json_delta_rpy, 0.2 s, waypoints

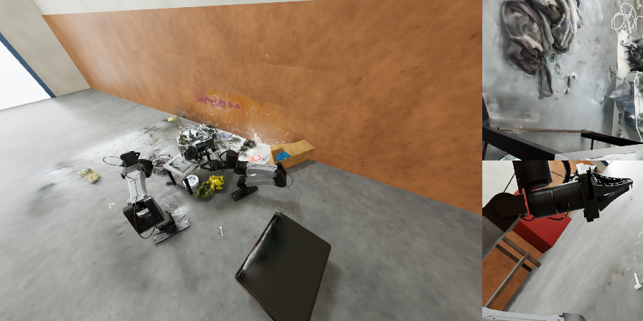R 125 -30 295, 32 94 12, 63 -11 -77, 40. L 326 240 261, 77 -20 -61, 45 -51 73, 8. Camera -491 77 903, 61 -38 -69, -52 -85 0

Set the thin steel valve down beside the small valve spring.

{"right": {"position": {"x": -0.8, "y": -2.0, "z": 5.2}, "rotation": {"roll": 0.3, "pitch": 0.5, "yaw": 0.8}, "grip": 0.44}, "left": {"position": {"x": 21.0, "y": 35.6, "z": -22.6}, "rotation": {"roll": 3.9, "pitch": 7.6, "yaw": 3.4}, "grip": 0.00}}
